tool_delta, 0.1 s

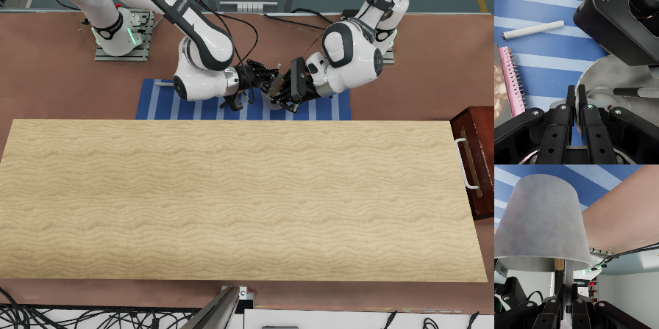R 86 849 619, 78 44 45, -50 2 86, 10. L 91 887 537, -71 69 11, 1 -14 99, 7. Camera 1034, -1 95 32, 100 1 0

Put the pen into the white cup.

R502486509502496502490 L500500500500500500494
